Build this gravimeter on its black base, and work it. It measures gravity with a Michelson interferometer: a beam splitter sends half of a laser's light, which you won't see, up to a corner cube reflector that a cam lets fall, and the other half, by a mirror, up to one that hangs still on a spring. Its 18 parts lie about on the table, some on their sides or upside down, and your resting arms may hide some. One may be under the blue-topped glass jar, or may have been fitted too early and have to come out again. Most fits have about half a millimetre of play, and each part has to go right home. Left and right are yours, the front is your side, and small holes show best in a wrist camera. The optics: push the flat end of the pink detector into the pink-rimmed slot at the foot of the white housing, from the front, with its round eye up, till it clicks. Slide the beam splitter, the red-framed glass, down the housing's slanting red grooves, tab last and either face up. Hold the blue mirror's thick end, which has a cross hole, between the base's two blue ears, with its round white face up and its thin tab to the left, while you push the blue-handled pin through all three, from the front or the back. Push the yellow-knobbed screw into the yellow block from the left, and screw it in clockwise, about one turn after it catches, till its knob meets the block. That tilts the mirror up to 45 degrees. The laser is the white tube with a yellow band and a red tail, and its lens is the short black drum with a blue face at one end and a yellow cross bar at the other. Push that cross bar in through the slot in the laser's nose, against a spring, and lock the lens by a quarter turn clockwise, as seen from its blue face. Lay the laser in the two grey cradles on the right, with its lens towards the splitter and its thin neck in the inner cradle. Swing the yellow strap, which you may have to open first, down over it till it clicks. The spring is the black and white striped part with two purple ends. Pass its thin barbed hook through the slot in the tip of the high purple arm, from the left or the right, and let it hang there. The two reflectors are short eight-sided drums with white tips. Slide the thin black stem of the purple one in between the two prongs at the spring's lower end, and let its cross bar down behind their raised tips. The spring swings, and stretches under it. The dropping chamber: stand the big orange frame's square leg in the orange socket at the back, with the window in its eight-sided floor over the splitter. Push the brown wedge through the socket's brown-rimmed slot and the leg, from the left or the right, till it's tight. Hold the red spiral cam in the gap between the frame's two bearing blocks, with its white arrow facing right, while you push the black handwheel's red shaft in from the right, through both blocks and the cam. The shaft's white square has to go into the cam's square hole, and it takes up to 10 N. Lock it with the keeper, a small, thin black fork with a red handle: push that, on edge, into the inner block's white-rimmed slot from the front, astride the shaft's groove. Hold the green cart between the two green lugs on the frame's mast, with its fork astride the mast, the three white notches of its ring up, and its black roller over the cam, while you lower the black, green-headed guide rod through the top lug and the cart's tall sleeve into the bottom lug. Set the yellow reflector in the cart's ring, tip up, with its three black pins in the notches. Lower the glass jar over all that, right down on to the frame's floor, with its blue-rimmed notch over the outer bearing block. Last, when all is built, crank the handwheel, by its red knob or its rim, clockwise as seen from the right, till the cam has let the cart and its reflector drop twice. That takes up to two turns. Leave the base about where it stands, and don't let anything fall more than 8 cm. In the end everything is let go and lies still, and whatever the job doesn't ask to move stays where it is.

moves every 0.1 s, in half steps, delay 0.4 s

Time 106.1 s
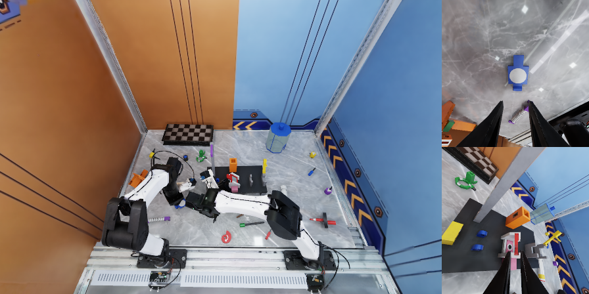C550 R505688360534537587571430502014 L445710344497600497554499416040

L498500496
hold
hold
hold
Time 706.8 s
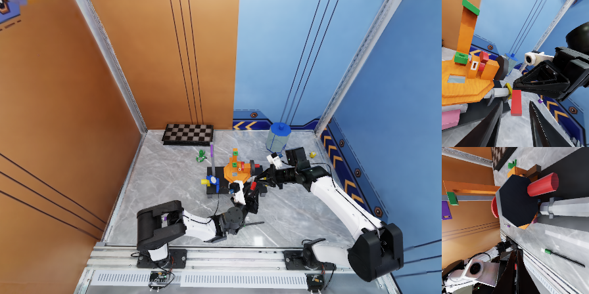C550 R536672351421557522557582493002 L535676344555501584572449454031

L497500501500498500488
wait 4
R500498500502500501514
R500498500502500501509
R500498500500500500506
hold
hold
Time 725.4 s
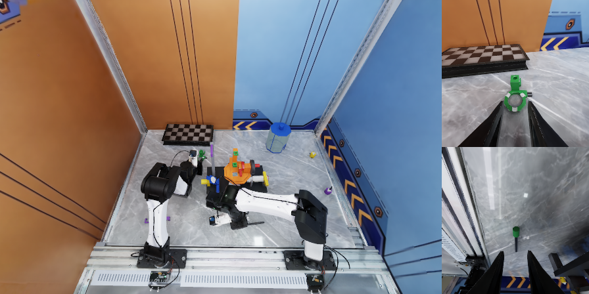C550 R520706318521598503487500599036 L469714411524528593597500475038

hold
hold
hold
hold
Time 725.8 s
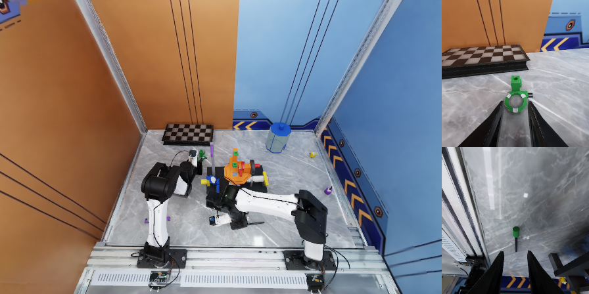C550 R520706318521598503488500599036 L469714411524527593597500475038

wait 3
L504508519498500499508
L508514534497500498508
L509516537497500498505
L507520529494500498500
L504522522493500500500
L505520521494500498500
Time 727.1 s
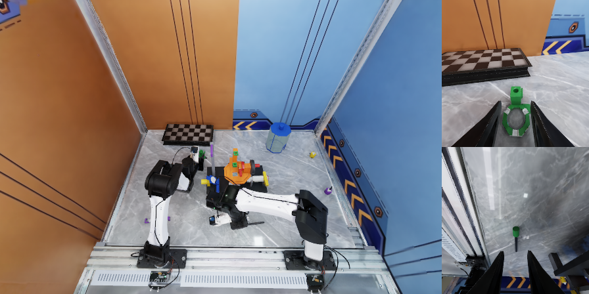C550 R520706318520598503488499599036 L471714419524524594597500475046

L503514514
L503516509494500498500
L502514504494500498500
L501514498494500498500
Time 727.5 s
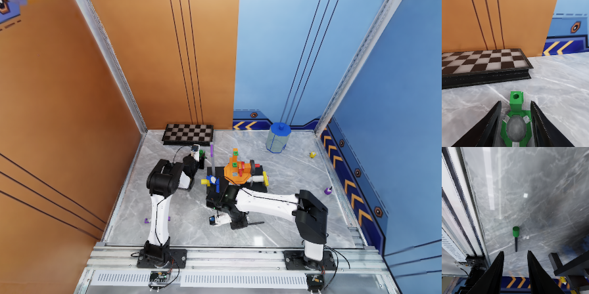C550 R520706318520598503488499599036 L471715422525524594597500475046

L501514498494500498500
L501512498494500498500
L502512497494500498500
L501510498
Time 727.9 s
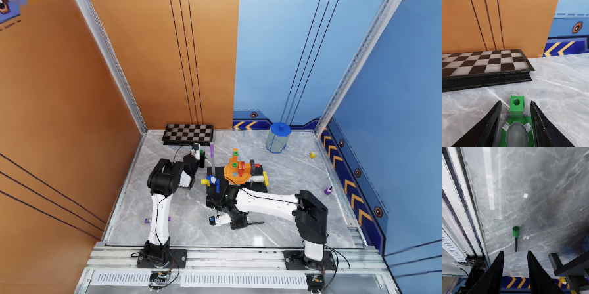C550 R520706318520598503488499599036 L471715424524524594597500475046

L501506498
L501504498
hold
hold
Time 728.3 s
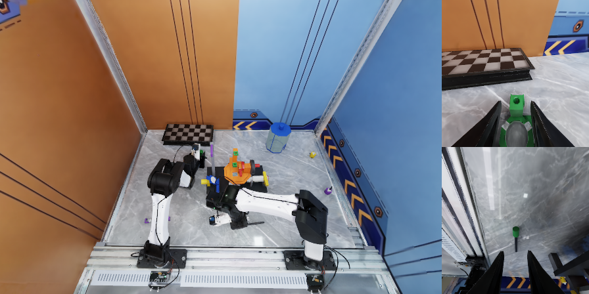C550 R520706318520598503488499599036 L471716424525525594597499475046

hold
L500498500500502500460
L500500500500500500460
L500498500500500500475
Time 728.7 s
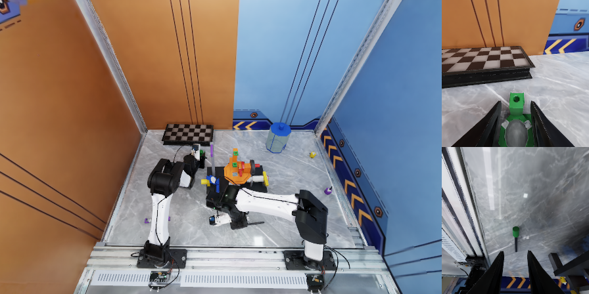C550 R520706318520598503488499599036 L472717424525526593597499475046

L501500498500500500483
L499502497500500500483
L498500499500500500483
L499502497
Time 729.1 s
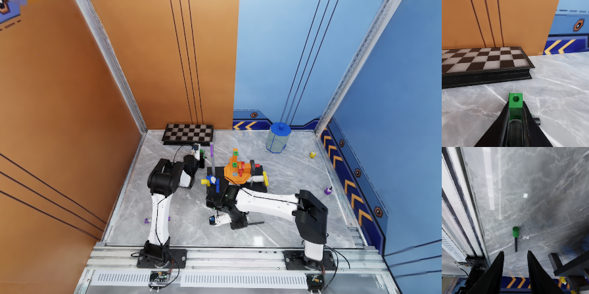C550 R520706318520598503488499599036 L472717424525526593597498475018

L499502497
L498502499
hold
L499482497
L499462497
L499442497
L499422497
L500424500
L501440503506500499490
L500464500
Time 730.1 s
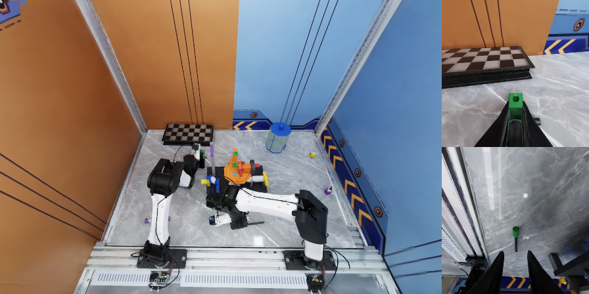C550 R520706318520598503488499599036 L472717423525527593597498475018

L500476500
L502470501
L501468503506500499490
L501466503508500498490
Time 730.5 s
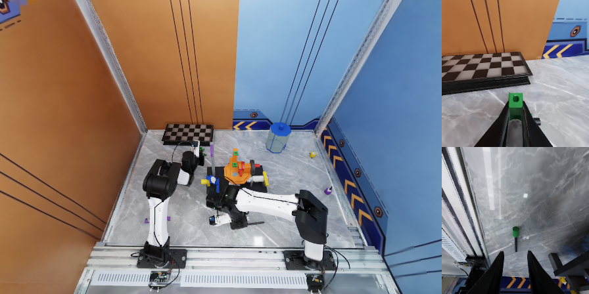C550 R520706318520598503488499599036 L471710423525528593597498475018

L501468503508500498490
L501480503
L502490501
hold
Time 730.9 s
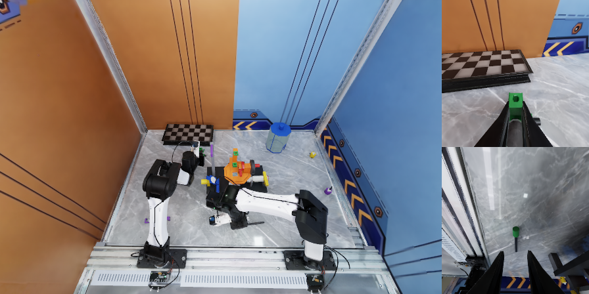C550 R520706318520598503488499599036 L471710423525529592597498475018

hold
hold
hold
hold
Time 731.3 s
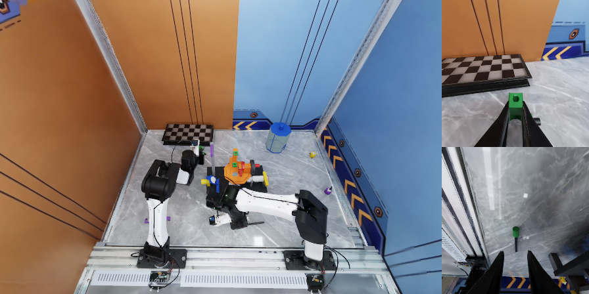C550 R520706318520598503488499599036 L471707423525527593597498475018

hold
L500504500
L500504500
R498524506501500503508 L500504500
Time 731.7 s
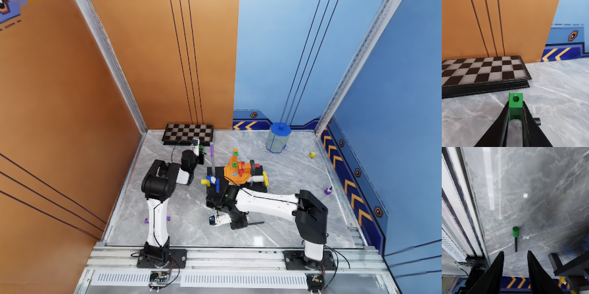C550 R520706318520598503488499599036 L472707424525526593597498475018

R497544512501502506508 L500504500
R495550514503502507500 L501504498
R494546513503502507500 L500504500
R495542514 L500504500
R499538512 L500504500
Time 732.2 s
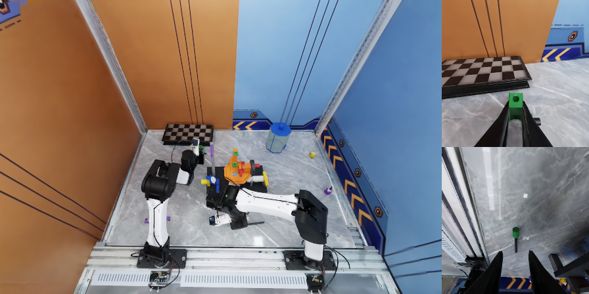C550 R521708318520598503488499599042 L472706424525525593597498475018

R502530511 L500504500
R503526509498500499500
R506524509
R510524507499500494500
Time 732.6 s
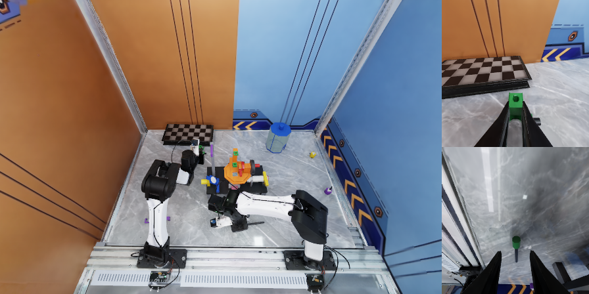C550 R521714318518598504488498599044 L472706424525525593597498475018

R514528505497500493500
R516528506496500492500
R514528505496500492500
R511524505497500493500
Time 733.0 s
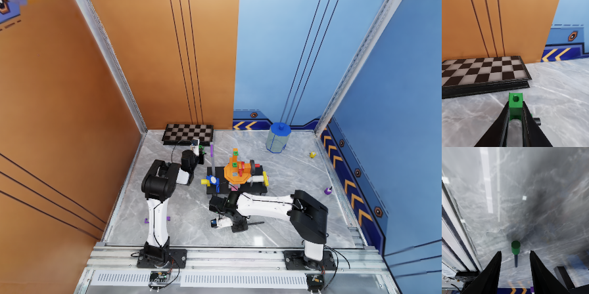C550 R521717318517598504488498599044 L472706424525525593597498475018

R511522505497500493500
R508520506497500493500
R508520506497500493500
R508518506497500493500
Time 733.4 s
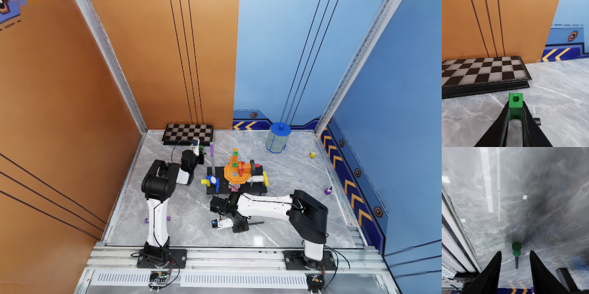C550 R522718318518598504488498599044 L472706424525525593597498475018

R508518506497500493500
R507516504
R504508505
hold
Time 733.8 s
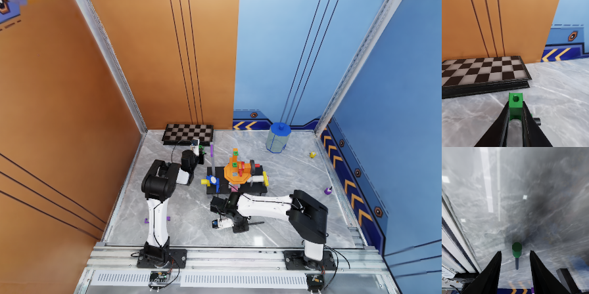C550 R522718318518598504488498599044 L472706424525525593597498475018

hold
hold
hold
R500500500500500500460
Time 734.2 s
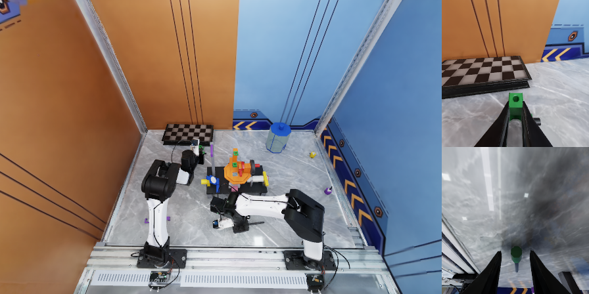C550 R523721318521598502488500599044 L472706424525525593597498475018

R500500500500500500460
R500500500500500500479
R500500500500500500486
R500500500500500500486
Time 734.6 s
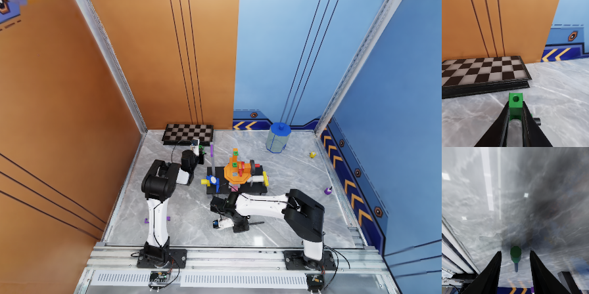C550 R524721318521598503488500599033 L472706424525525593597498475018

R500500500500500500486
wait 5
R500472500
R500444500
R489422505500502507490
R482410509499502512490
R466404518500502522490
R452402525500502532490
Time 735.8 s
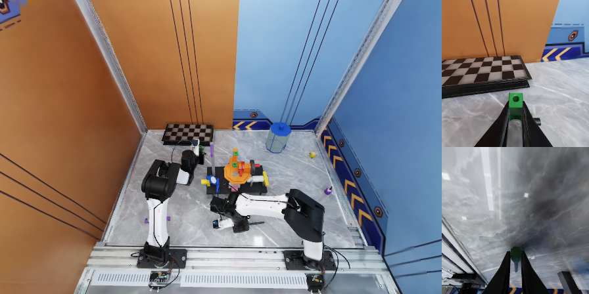C550 R523720318521598503488500599016 L472707424525526593597498475018

R438390535501504542490
R430380542502504547490
R430366547504504551490
R433358546505504554490
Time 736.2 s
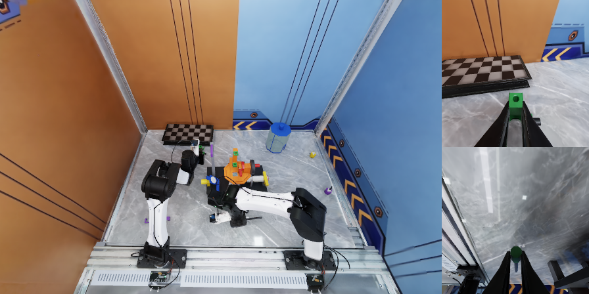C550 R519711322516599504489498599016 L472707424525526593597498475017

R442352543505504554490 L486482488494488498490
R449348540505506557490 L474466475489474498490
R457342539505506557490 L459430453489464498490
R463338538505506557490 L455386438495458497490
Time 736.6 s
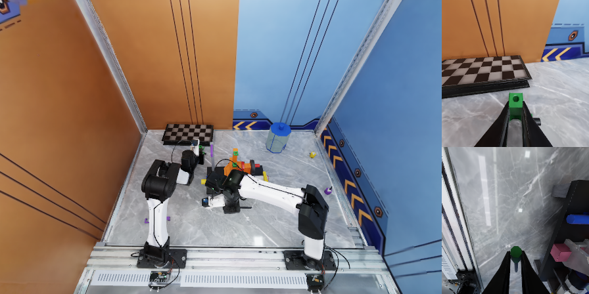C550 R508696332495600507494492600016 L472707424525526593597498475017

R472330534506504559490 L456364419499456497490
R476328532505504561490 L451370402497452501490
R487332527503504560490 L446406377490452508490
R492328523502504562490 L443434360484452513490
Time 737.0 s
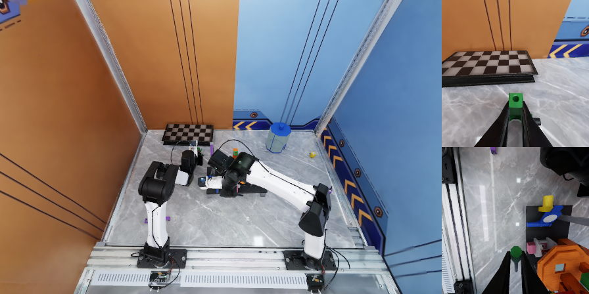C550 R501677342473595512502488599016 L468705419515532594599498485018

R499330519498504564490 L441464344480456523490
R504336515495502564490 L441480337477460530490
R512342511489500567490 L444498337474466543490
R517346507484498566490 L445506338473472551490
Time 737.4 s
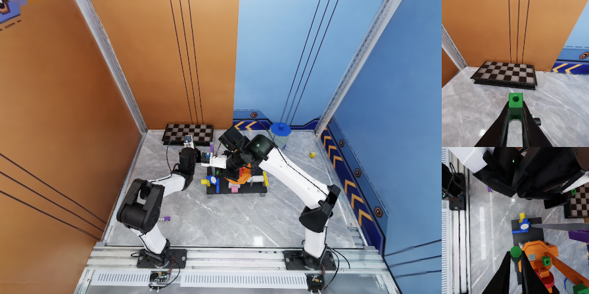C550 R499655351450585518511485598016 L464682405497529596600498504018

R525354505476490571490 L456514350471482565490
R532356502471484575490 L464518357471490572490
R544382517478472572490 L487512380476500578490
R550398534488462571490 L504504394481510579490
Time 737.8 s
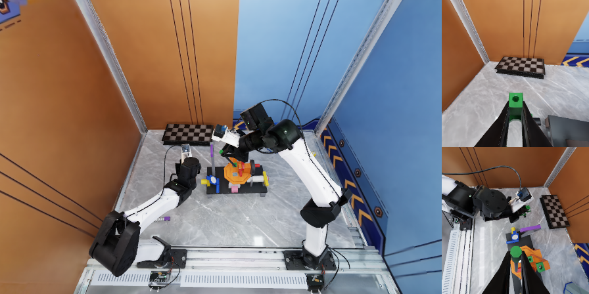C550 R503631358429566523521489597016 L460674382481534592598511517018

R539464553507458553490 L544490421490516565490
R527522564523460537490 L575472442501522549490
R499554533524462521490 L612456467510518517490
R482542495529464515490 L624454480514514493490
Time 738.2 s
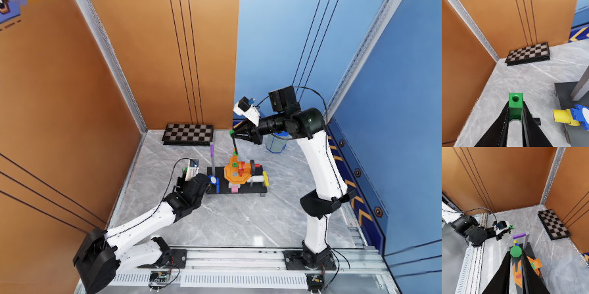C550 R512614365412543518523506597016 L463675362474536589591541510017

R477508470533470515490 L624452495517506468490
R482498466530478516490 L620452504517500449490
R485476466526484515490 L608450512518494435490
R487448465527486518490 L603446519517492425490
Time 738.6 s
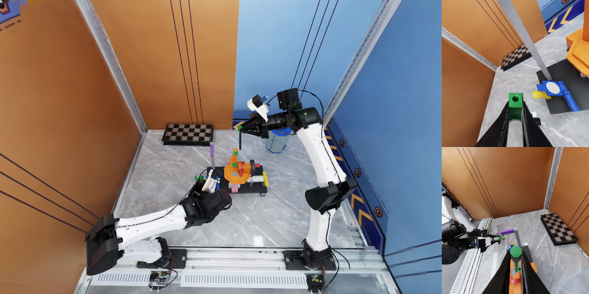C550 R519625378406533507512513598016 L481674353483534592581559493017

R486430467527486518490 L585446524514488425490
R487434465523486516490 L572448529513488427490
R486438467520486516490 L551456527509490443490
R486438467519486515490 L534464528507492457490
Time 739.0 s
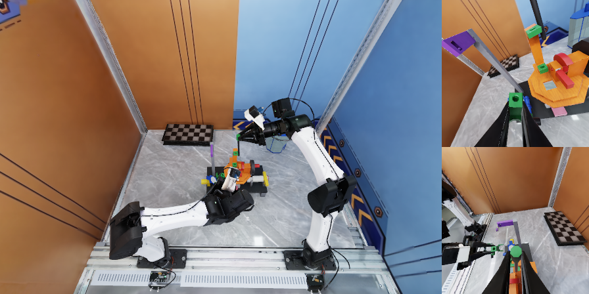C550 R519635378406533503507511599016 L503670354493532595591540493017

R486442467517486514490 L517474536503496473490
R489454471514488512490 L504482548501496484490
R488466478508490510490 L495488557501496491490
R490480486504492508490 L497488558
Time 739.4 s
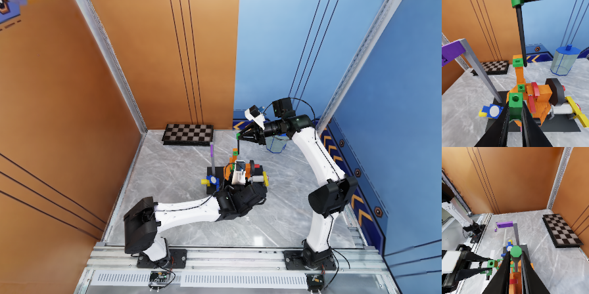C550 R518633378405531504506507600016 L515664358499528596599510498017

R497496498 L500488539
R510512514495506497490 L503484521
R512518518494510494490 L503482507
R510518517494510494490 L499482504
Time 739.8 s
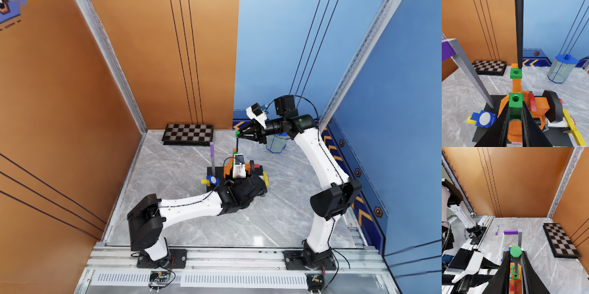C550 R516626373403525500499499600016 L517664365499527596600502501017

R510518517494508494490 L498486503
R509516516494508494490 L497486505
R505516511494506494490 L495488504
R502514508496504495490 L495490504
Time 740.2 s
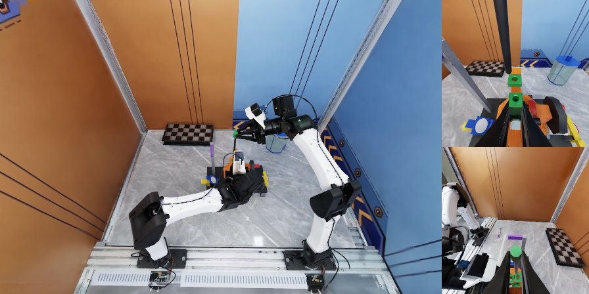C550 R515624372403523497496498600016 L517664368499527596600501500017

R499510504 L494494501
R498508503 L496494499
R498504503 L496496499
R498504503 L496496499
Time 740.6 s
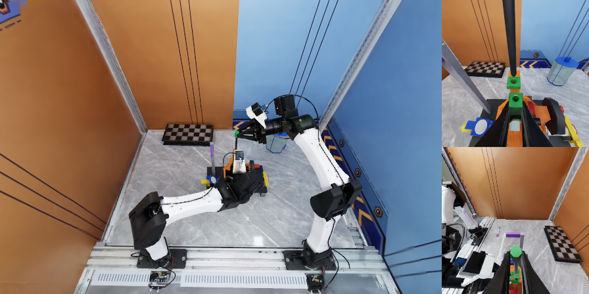C550 R516625373403524499499499600016 L517663368500527596600501500017

R498502503 L497496498
R498504503 L498496499
R498504503 L498496499
R499504502 L498496499
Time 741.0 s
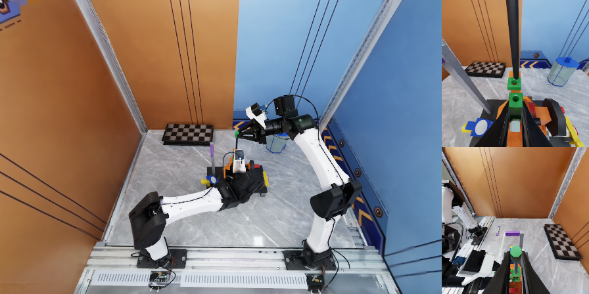C550 R516626373403526500500500600016 L517662369499527596600501500017

L498496499
L498496499
L498496499
L498496499
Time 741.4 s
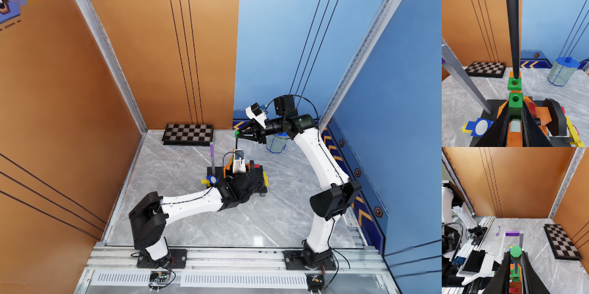C550 R516626374403526500500500600016 L517663369499527596600501500018

hold
hold
hold
hold
hold
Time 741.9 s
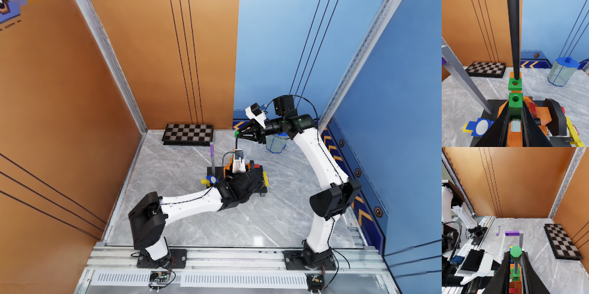C550 R516626374403526500500501600016 L517662369499527596600501500018

L501502503
L499502504503502499490
L501502506
L500504507
L498510506502502501490
L498510506
L498510506503502499490
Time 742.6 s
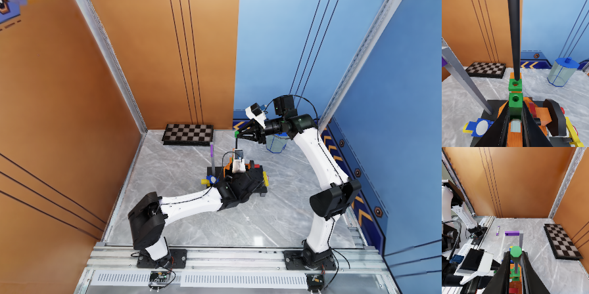C550 R516626374403526500500500600016 L517661369499526596600501500018

L499510504
L501510503
L500510500
L501510503
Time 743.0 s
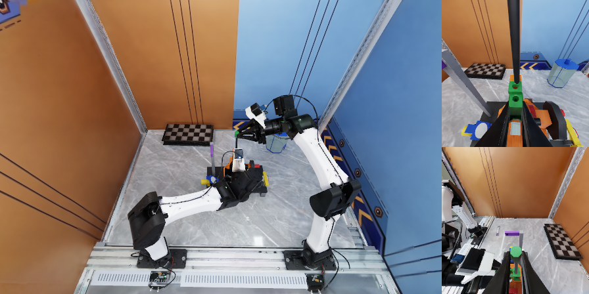C550 R516626374403526500500500600016 L517661370500525597600501500018

L499508504
L499506509
L499506512
L500506514
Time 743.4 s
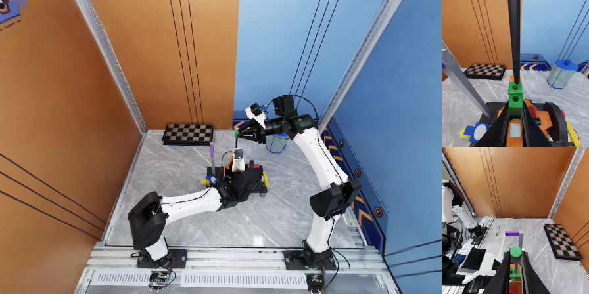C550 R516626374403526500500500600016 L517662370500524597600500500018

L502508516
L503508517
L503508514
L502508511
